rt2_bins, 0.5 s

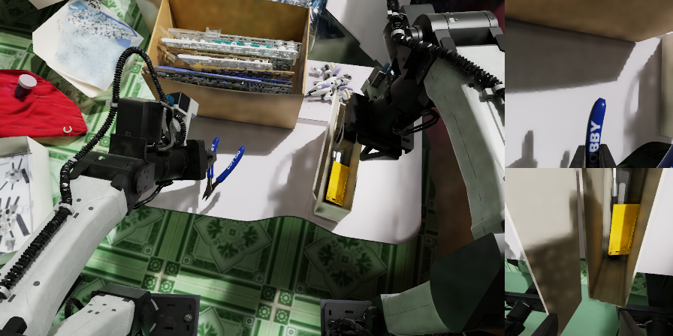R 279 -146 179, -13 30 -94, -22 -94 -27, 46. L 288 103 102, 39 -49 -78, -13 -87 48, 11. Camera 56 -2 729, 32 3 -95, 3 -100 -2

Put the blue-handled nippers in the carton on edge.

0 146 206 146 200 84 132 133 135 115 140 109 139 133 255
